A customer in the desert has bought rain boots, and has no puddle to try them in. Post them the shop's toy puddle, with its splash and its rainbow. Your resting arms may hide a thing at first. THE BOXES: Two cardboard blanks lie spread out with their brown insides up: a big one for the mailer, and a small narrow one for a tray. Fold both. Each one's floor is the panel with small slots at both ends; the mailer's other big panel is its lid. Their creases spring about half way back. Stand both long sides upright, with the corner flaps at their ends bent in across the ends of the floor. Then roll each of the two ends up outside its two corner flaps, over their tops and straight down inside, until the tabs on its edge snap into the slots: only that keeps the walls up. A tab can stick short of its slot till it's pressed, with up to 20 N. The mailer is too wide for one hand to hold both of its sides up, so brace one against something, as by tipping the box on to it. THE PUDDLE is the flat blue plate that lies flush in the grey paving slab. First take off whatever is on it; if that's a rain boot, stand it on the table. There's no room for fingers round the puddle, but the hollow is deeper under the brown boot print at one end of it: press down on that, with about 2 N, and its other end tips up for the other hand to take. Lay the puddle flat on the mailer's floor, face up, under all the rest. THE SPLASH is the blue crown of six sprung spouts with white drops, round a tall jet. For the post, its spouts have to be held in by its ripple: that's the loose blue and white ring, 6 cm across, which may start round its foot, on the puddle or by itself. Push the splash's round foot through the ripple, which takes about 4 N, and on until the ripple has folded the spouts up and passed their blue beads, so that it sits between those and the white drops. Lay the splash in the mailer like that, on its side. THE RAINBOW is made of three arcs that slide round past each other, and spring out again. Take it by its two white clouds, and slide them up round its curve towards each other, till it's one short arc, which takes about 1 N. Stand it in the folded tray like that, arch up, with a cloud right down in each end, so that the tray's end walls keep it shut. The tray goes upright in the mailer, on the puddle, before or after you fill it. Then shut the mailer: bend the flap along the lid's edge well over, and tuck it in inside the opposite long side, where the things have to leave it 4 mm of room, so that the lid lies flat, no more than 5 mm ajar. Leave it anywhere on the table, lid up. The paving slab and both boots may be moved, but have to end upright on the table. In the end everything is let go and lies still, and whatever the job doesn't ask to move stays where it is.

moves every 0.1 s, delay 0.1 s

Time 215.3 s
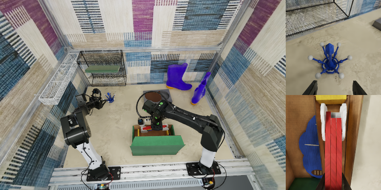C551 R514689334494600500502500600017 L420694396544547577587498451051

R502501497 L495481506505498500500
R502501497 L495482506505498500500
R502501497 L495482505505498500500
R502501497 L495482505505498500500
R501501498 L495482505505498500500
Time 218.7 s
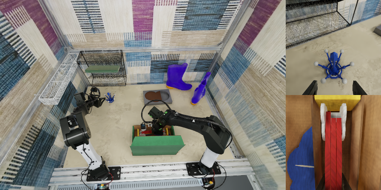C551 R512705332472596499500501600017 L419689398542543580588500453051

R494506503499500503490
R495506503499500503490
R494506503499500503490
R494506503499500503490
R495506503499500503490
R494506503499500503490
R494506503499500503490
R494506503499500503490
R494506503499500503490
R495506503499500503514 L500502500
R494506503499500503508 L500502499
R496491502500500502507
R502475500499500498500 L500502499
R504472500 L500502499
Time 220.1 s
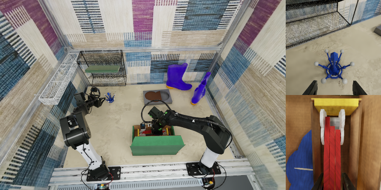C551 R511704332470595499499501600026 L419689398542543580588500453051

R503460501 L505503510
R506455499 L511505521
R506457497 L511506525
R516459503502499497500 L514511523
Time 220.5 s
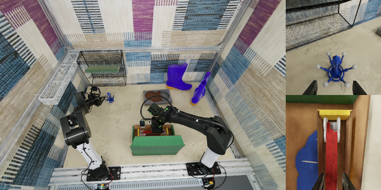C551 R511694333470595499499501600026 L420688401542542581589502454051

R526464509503497495500 L512516519
R528472510503496494500 L507514515
R533479516505494493508 L506514513
R537486518507492492508 L506512512
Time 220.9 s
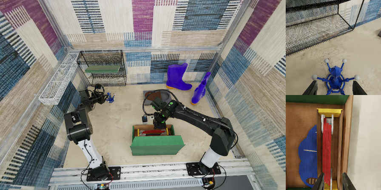C551 R515685336471596501497498600027 L423691407542542580588501453051

R541489522508491492505 L507512512
R544488525510490492507 L508513512
R543487526511489492507 L508513511
R541487525511488492500 L507513511
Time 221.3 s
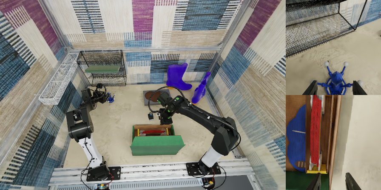C551 R528684344477597506489491599039 L425693411542542580588501453051

R541487525510488492507 L507513512
R541487525510487491507 L507513512
R541486526511488491500 L508514511
R540486526511487491500 L506512508
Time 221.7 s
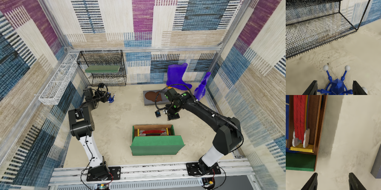C551 R540683352482598512478484596045 L426696414542542580589501454051

R540485527510488492500 L504509505
R536485527510488492500 L503507503
R527487520508490494500 L502506502
R523493515506491494500 L502506501
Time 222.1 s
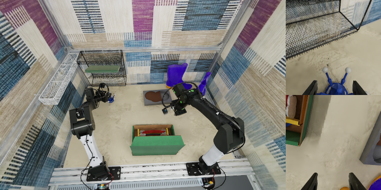C551 R552681360486597520469477592045 L427696415541542580589501454051

R520496513506493494500 L502506500
R519498513506494495500 L501506499
R519499512505495495500 L501505499
R517500509504496495500 L501505498
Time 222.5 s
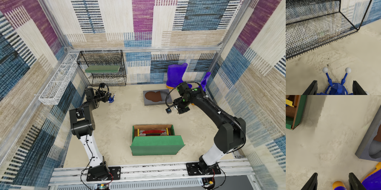C551 R556681363487596523461473588045 L427696415541542580589501454051

R515501506503497496500 L501505498
R513502504502498496500 L501505498
R513501504502498496500 L501505497
R513500504502498496500 L501504497
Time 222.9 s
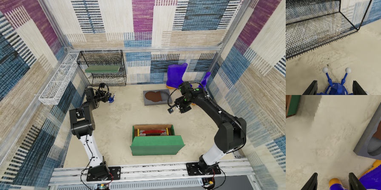C551 R559682365488596525458472587045 L427696415541542580589501454051

R513500504501499496500 L501504497
R510500502501500497500 L502504497
R508500500 L502504497
R506500499 L502504497
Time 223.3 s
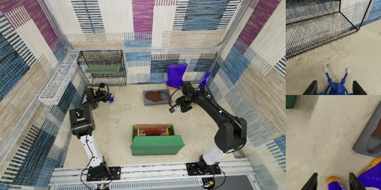C551 R561683366489596527456471585045 L427696415541542580589501454051

R506499498 L502504497
R506499498 L502504497
R506499498 L502505497
R506499498 L502504497
R506498498 L502504497
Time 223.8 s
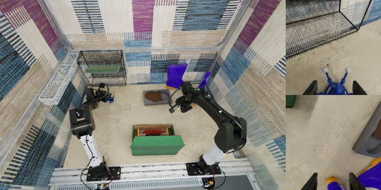C551 R561683366489596527456471585045 L427697415542543580589501454051

R506498498 L501503498
R505498498 L501503498
R505498498 L501502498
R505498498 L501502498
R505498498 L501502498
R504498499 L501502498
R504498498 L501502498
R503498499 L502502499
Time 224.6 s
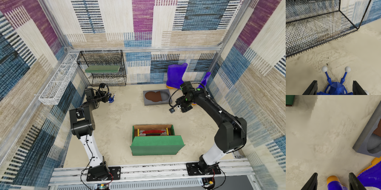C551 R561683366490596527456471585045 L427697414542543580589500454050

R503498499 L502501499
R503498499
R503498499
R503498499
R502498499
R502498499
R501499499
